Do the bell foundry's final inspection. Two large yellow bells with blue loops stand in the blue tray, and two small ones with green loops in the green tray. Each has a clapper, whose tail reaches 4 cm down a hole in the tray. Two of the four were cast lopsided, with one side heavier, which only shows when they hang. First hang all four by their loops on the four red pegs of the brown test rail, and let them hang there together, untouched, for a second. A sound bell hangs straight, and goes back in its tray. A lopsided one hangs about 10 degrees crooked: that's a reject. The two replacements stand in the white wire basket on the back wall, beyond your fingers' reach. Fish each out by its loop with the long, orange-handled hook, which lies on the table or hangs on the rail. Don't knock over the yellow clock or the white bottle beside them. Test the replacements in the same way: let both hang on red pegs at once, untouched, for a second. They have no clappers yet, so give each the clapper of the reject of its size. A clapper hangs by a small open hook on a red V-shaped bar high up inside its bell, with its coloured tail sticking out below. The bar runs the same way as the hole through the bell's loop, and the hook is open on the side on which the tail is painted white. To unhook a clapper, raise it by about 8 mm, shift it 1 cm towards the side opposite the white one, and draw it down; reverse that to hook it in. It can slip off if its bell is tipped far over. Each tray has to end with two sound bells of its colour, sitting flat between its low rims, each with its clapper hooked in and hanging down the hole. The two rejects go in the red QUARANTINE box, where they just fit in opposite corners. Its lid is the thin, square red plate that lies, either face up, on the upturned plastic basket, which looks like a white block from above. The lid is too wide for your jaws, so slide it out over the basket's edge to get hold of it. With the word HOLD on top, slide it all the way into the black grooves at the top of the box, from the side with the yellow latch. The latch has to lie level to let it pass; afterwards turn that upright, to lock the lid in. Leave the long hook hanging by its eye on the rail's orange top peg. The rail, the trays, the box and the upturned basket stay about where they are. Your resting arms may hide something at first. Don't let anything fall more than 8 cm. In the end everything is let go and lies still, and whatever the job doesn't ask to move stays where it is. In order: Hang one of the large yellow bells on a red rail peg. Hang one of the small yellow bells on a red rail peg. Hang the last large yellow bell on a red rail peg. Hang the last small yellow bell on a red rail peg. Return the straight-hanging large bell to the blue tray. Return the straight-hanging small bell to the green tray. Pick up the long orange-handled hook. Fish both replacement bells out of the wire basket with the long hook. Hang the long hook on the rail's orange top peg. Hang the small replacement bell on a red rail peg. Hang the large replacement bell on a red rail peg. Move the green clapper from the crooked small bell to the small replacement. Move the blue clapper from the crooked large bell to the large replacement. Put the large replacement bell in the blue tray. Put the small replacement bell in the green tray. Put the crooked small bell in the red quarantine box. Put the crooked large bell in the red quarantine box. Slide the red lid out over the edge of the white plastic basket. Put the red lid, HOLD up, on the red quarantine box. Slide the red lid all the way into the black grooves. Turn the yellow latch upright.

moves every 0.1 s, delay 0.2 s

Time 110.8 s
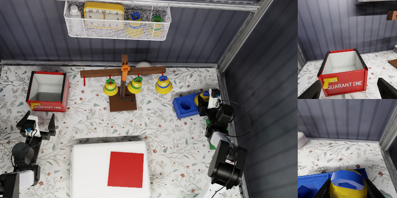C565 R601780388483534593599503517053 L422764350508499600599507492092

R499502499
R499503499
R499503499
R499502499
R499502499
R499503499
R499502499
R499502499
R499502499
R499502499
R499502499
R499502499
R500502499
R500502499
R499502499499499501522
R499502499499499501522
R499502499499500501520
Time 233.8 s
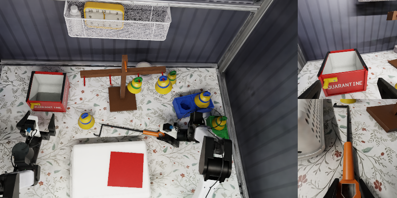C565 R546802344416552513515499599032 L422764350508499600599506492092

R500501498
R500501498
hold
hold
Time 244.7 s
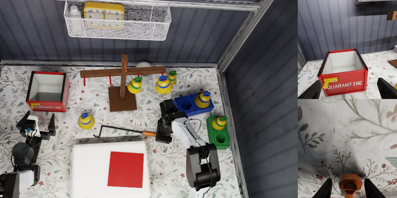C565 R548803342487599505485503401053 L422764350508499600599506492092

R500503498
R503501499
R505500499
R507498500
R508497500
R507497500
R506497499
R505497500499500499460
R504497500499500499460
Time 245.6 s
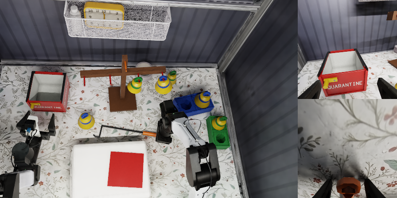C565 R548803342487599505484503401053 L422764350508499600599506492092

R504497500499500499465
R503497500499500500470
R503497501500500500470
R502497501500500500470
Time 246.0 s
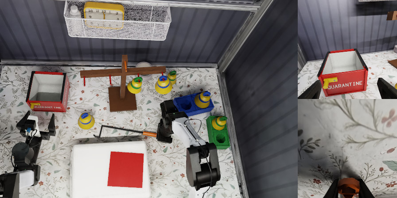C565 R549803341488599504484502401032 L422764350508499600599506492092

R500491502
R499483502
R499470503
R498459502
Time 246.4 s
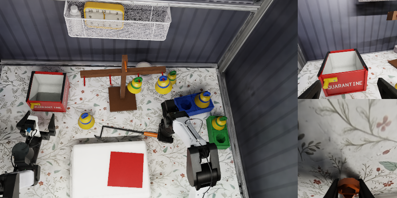C565 R550801341488599502484500401032 L422764350508499600599506492092

R493445506505497498490
R488433510509494495490
R483427516513490491490
R479427518515487489490
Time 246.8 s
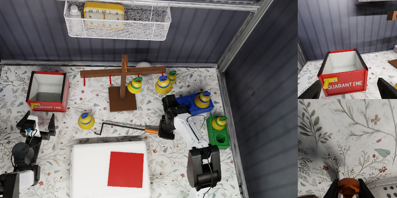C565 R549790344491599504485503401032 L422764350508499600599506492092

R480430518515486486490
R484432518515486485490
R489437519514486483490
R493445520512486482490
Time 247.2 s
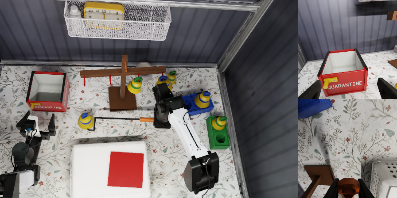C565 R541766352499598522501522402032 L422764350508499600599506492092

R503455518511486480490
R512459517510486480490
R518460510511487478490
R518458508513488478490
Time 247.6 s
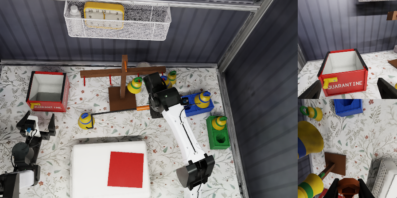C565 R539749358510593536520534408032 L422764350508499600599506492092

R517459502515490477490
R515453499517491477490
R515445498521492478490
R516439499523492479490
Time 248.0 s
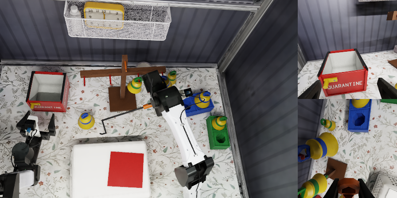C565 R544742359525586545538534414032 L422764350508499600599506492092

R517439500524493480490
R516441502524493480490
R515442503524493480490
R513442503524493480490
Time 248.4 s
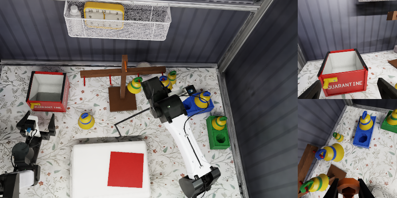C565 R549728357535572560554537424032 L422764350508499600599506492092

R511443503524494482490
R510445503524495484490
R506449504522495487490
R503453505521495488490
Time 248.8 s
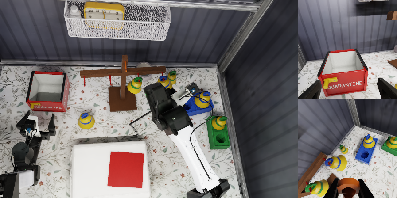C565 R554718356541554573568535436032 L422764350508499600599506492092

R497457505520494490490
R494461505519493491490
R489464506518492493490
R485465506518492494490
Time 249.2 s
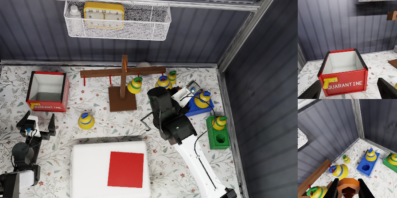C565 R554712357542541581578530445032 L422764350508499600599506492092

R479469507517490494490
R475472507516489495490
R467477510515486495490
R460479511514484496490
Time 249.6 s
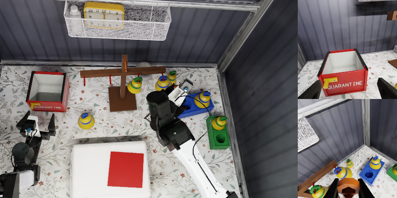C565 R549710359537531588586523455032 L422764350508499600599506492092

R468478508513486499490
R464481510512485500490
R461486512512484500490
R458490512510484499490
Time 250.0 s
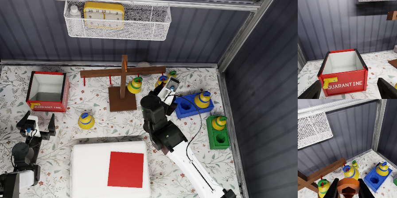C565 R541710362528525593593517468032 L422764350508499600599506492092

R452495514509482498490
R450496515509481497490
R453495514509481498490
R453493513509481499490
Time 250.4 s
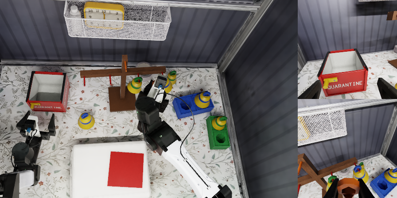C565 R529713365515522596598510482032 L422764350508499600599506492092

R456491511509482500490
R459489509509484501490
R463486507509485502490
R471482505510489504490
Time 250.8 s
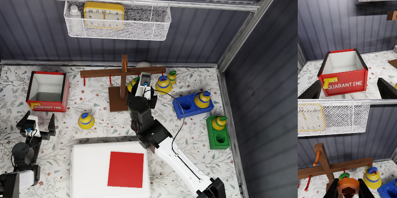C565 R518717369503523597600502497032 L422764350508499600599506492092

R475479504510490505490
R477476503510491506490
R478477503510491506490
R478476503510492506490
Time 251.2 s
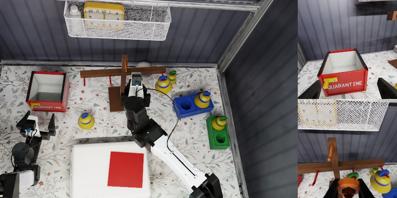C565 R513720370496523597600498505032 L422764350508499600600506492092

R479475503510492506490
R479474503510492507490
R479473503510493507490
R481471502510494508490
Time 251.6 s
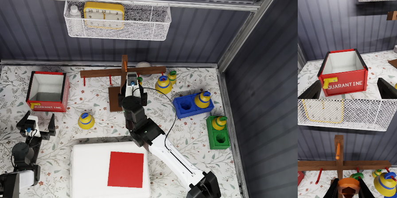C565 R510722371492524597599495510032 L422764350508499600600506492092

R484470501510495508490
R487470500510495509490
R489470500510496509490
R490471500510496509490
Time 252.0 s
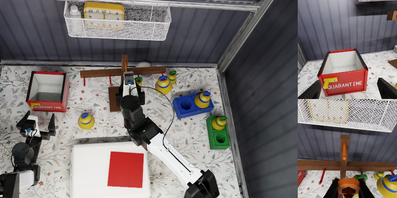C565 R508722371490524597599494512032 L422764350508499600600506492092

R490471500510497509490
R491472500510497509490
R493476499508498507490
R497481500506499506490
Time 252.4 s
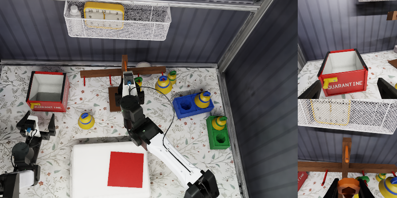C565 R506719371487520597599496514032 L422764350508499600600506492092

R500487500504500504490
R501491500503500503490
R502496499
R502498499
